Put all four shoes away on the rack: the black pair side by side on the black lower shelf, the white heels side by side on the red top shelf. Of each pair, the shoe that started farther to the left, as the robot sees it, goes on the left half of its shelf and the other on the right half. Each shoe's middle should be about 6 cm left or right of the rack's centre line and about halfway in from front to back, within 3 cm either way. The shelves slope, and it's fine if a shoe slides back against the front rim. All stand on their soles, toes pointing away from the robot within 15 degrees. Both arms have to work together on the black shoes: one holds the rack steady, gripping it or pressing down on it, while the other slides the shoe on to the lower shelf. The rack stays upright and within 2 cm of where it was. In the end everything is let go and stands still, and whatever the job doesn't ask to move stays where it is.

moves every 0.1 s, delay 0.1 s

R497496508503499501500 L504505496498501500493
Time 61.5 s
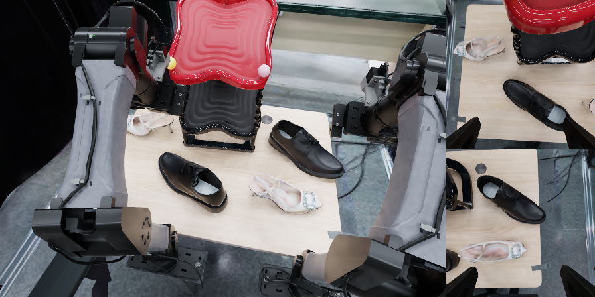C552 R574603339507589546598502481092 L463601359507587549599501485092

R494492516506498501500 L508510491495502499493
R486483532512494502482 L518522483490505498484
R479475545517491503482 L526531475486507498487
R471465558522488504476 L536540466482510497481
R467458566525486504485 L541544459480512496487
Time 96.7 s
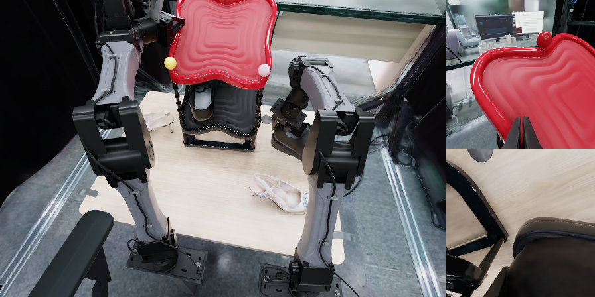C552 R545644378479597511586523455023 L472578421566514574574504433004

R479463446518460497490 L498519505493499499500
R476470445516459496490 L498519505493499499500
R473474446515459496490 L498519505493499499500
R473475447514459496490 L498520505493499499500
R473478448512460495490 L498520506493499499500
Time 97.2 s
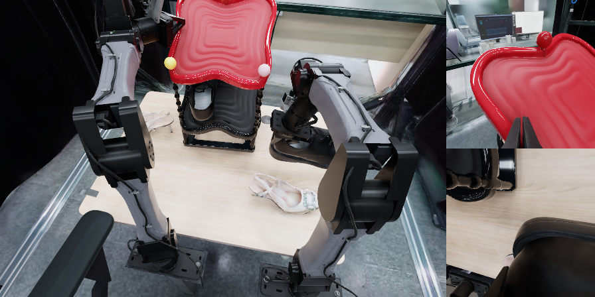C552 R537634354476596513597524500023 L472578421566514574574504433004

R473481448510461495490 L498520505493499499500
R472485450509461493490 L498519505493499499500
R472489452508462492490 L498520505493499499500
R472491454508463491490 L498520506493499499500
R475493457508465490490 L498519505493499499500
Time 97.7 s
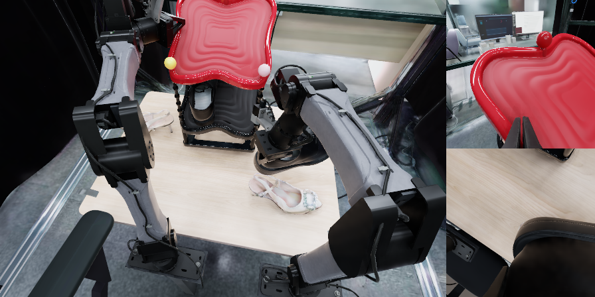C552 R524628334476597506587519546023 L472578421566514574574504433004

R478495461509468490490 L498519505493499499500
R480497465510471491490 L498520505493499499500
R483499470511474492490 L498519505493499499500
R484499475512476493490 L498519506493499499500
R485500480513477494490 L498520505493499499500
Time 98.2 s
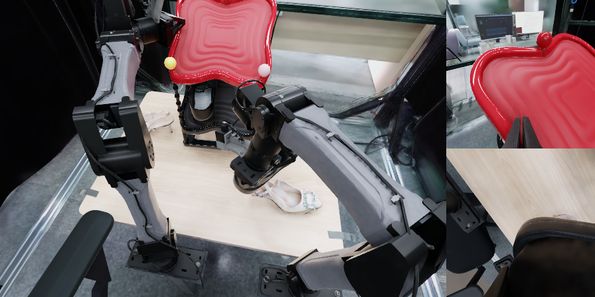C552 R512627318482598501564511576023 L472578421566514574574504433004

R484500483514476495490 L498520506493499499500
R484502488515476496490 L498520506493499499500
R483502492515475497490 L497520505493499499500
R485503503516476498490 L497519505493499499500
R484504513517477499490 L498519506493499499500
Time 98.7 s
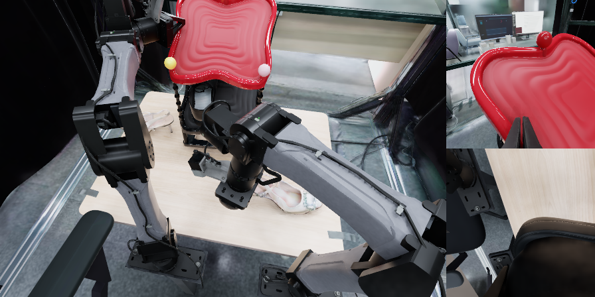C552 R505629308488599501538504592023 L472578421566514574574504433004

R485506525517480499490 L498520505493499499500
R483508532516482498490 L498519505493499499500
R484510538514489495490 L498519506493499499500
R484509542513495493490 L498520505493499499500
R483505548513503491490 L498520505493499499500
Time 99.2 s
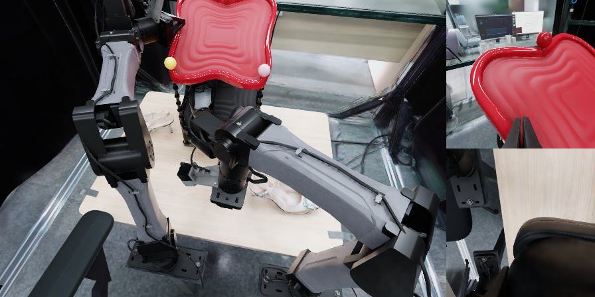C552 R503634312496600502522499598023 L472578421566514574574504433004

R482501553515509489490 L498519505493499499500
R483500556517512486490 L498519505493499499500
R487500555517514483490 L498519505493499499500
R491497554518511484490 L498520506493499499500
R495493553518506487490 L498520505493499499500
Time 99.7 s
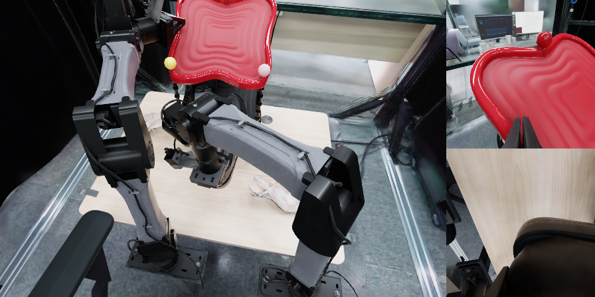C552 R494638330513599510531487594023 L472578421566514574574504433004

R502487550517501492490 L498520506493499499500
R507483549516498497490 L498519505493499499500
R513483548515495500490 L498519505493499499500
R515484549515493501490 L497520506493499499500
R514485550516491502490 L497520506493499499500
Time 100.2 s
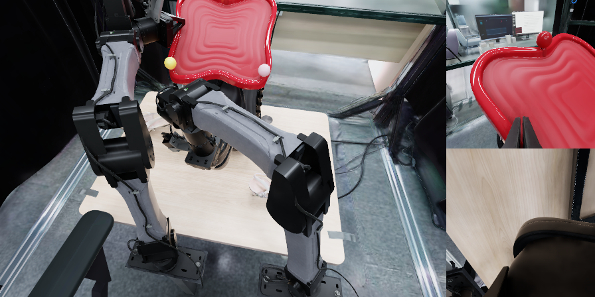C552 R495636343516597516530480593023 L472578421566514574574504433004

R511483552517489504490 L498519505493499499500
R511481551518489505490 L498520505493499499500
R512480549518490505490 L498519505493499499500
R510479544518490506490 L498520506493499499500
R509478539517490506490 L498519505493499499500
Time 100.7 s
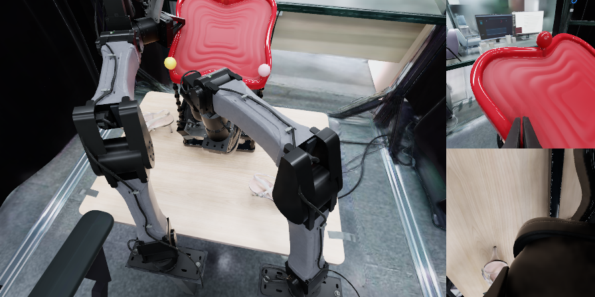C552 R503636356512597522522476595023 L472578421566514574574504433004

R506478533516491507490 L498519505493499499500
R505478527515493507490 L498520505493499499500
R503478522514496507490 L498520505493499499500
R502477518514498506490 L498519505493499499500
R499476516514499506490 L498520506493499499500
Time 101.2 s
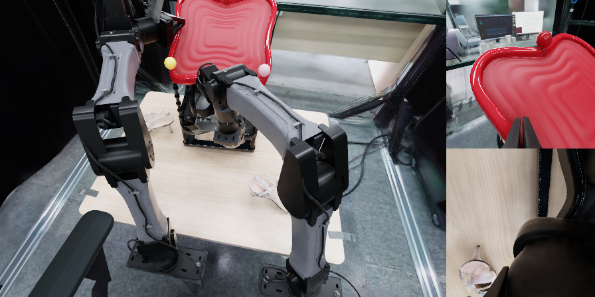C552 R507637361509597523517476596023 L472578421566514574574504433004

R497476515515499506490 L498520506493499499500
R496476515515499506490 L498519505493499499500
R496476515515499506490 L497520506493499499500
R496476515515499506490 L498519505493499499500
R496476515515500506490 L498519505493499499500
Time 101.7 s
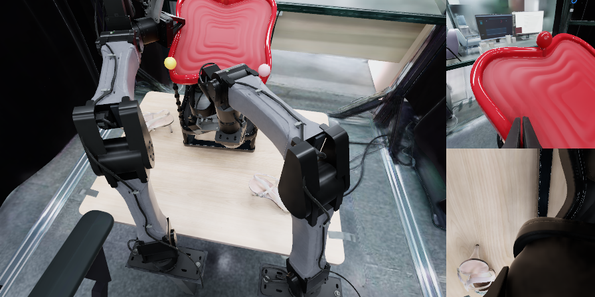C552 R507637361509597523516476596023 L472578421566514574574504433004

R496476515514500506490 L498520506493499499500
R495480516512500505490 L498520506493499499500
R496489515509500504490 L498519506493499499500
R496496512506500502490 L498520506493499499500
R497500509503500501490 L497519505493499499500
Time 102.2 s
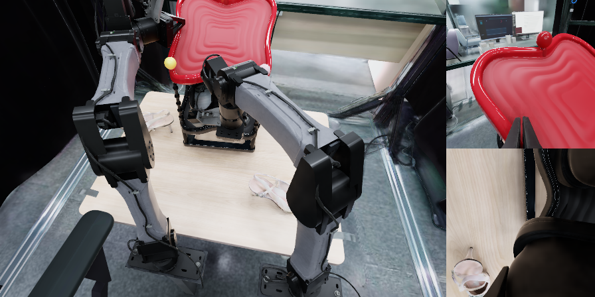C552 R507631364503594533517467593023 L472578421566514574574504433004

R498500505 L497519505493499499500
R499501503 L498520506493499499500
R500501502 L498519506493499499500
R500501502 L498519505493499499500
L498520505493499499500
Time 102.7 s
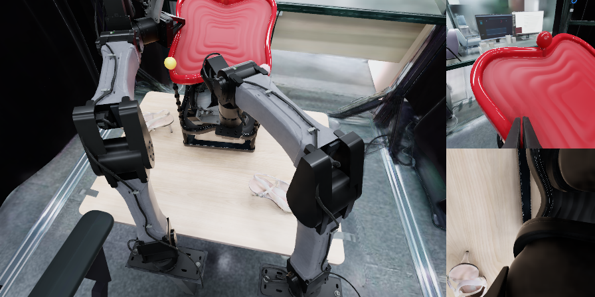C552 R506630365503594535517465592023 L472578421566514574574504433004

L498519505493499499500
L498520505493499499500
L498520506493499499500
L498520506493499499500
L498520505493499499500
L498519505493499499500
L498520505493499499500
L498519506493499499500
L498519505493499499500
R500502500 L498520505493499499500
R500502499 L497520506493499499500
L497520506493499499500
L498520506493499499500
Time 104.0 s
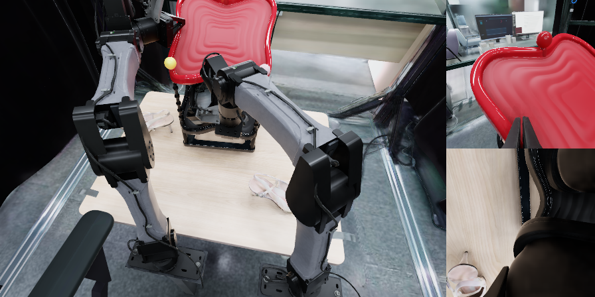C552 R506631365503594535517465592023 L472578421566514574574504433004

L498519505493499499500
R501500502501500499490 L498520505493499499500
R500499504503500499490 L498520506493499499500
R500499507504500499490 L498520506493499499500
R500499510505500500490 L498520505493499499500
R499499511505500500490 L498520506493499499500
R499499512506500500490 L498520505493499499500
R500500513506500500490 L498519505493499499500
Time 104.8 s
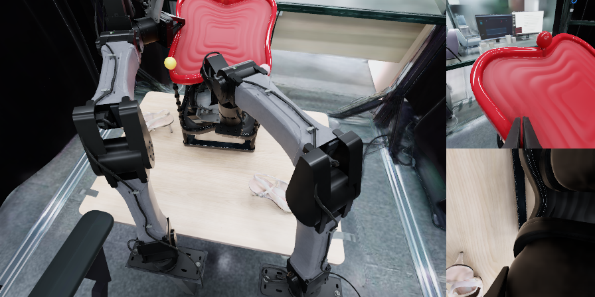C552 R507630367504592538517462591023 L472578421566514574574504433004

R500500514506500500490 L497519505493499499500
R500501512505500500490 L498520506493499499500
R500503511505500500490 L498519506493499499500
R499504512505500500490 L498520506493499499500
R499504512505500500490 L497519506493499499500
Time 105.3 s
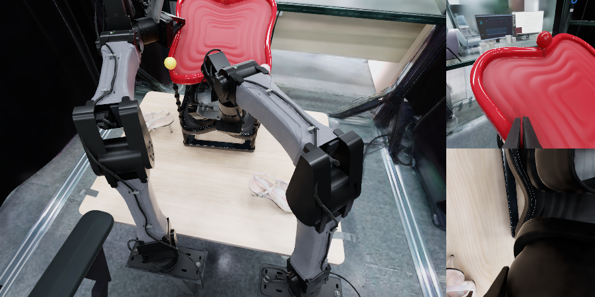C552 R507629371504590543516457589023 L472578421566514574574504433004

R500506513505500500490 L498520505493499499500
R500507513505500500490 L498519505493499499500
R501508513505500499490 L498519505493499499500
R500509513505500499490 L498520506493499499500
R500510513505500500490 L498519506493499499500
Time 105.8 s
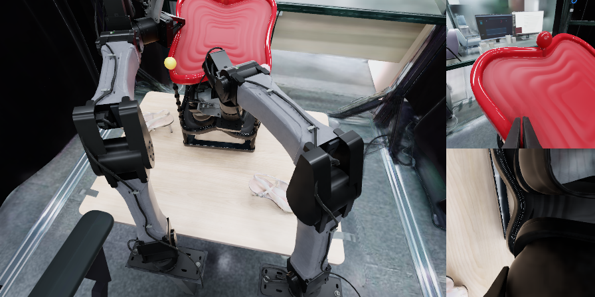C552 R507628374505588548516452586023 L472578421566514574574504433004

R499510513505500500490 L498520505493499499500
R500511512504500500490 L498519505493499499500
R499511512504500500490 L498519505493499499500
R499511511504500500490 L498519506493499499500
R499513509503500500490 L498520506493499499500
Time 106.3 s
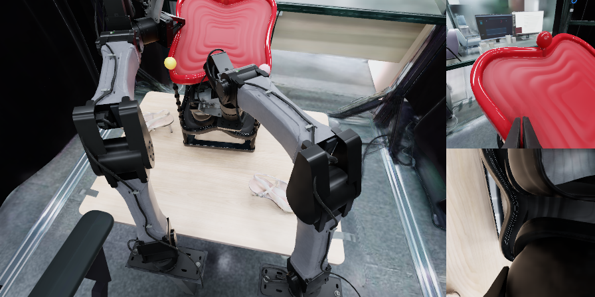C552 R508630377505586551516449585023 L472578421566514574574504433004

R500514508 L498520506493499499500
R499512507 L497519505493499499500
R500511505 L497519505493499499500
R500511503501501500490 L498519506493499499500
R499510502 L498519505493499499500
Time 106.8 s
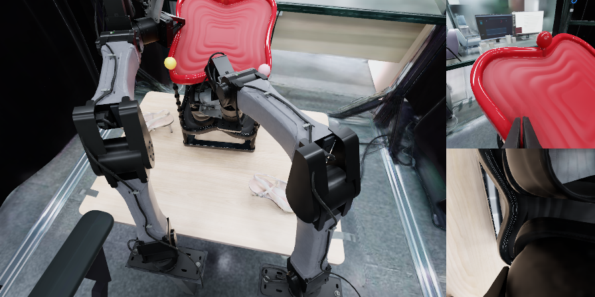C552 R508633378505586551515449585023 L472578421566514574574504433004

R499508502 L498520506493499499500
R499507502 L498519506493499499500
R499507502 L498520505493499499500
R499507502 L498519505493499499500
R499506502 L498519506493499499500
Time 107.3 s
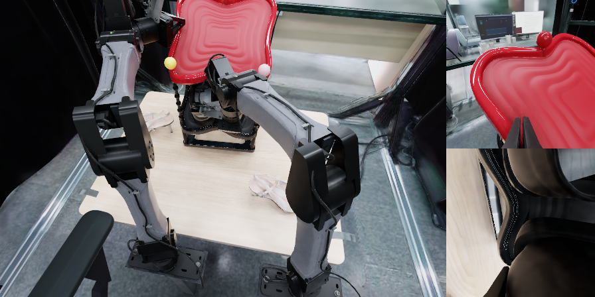C552 R508634378506586551515449585023 L472578421566514574574504433004

R498503502 L498519505493499499500
R498500502 L498520506493499499500
R499499502 L497520506493499499500
L498519505493499499500
L498520506493499499500
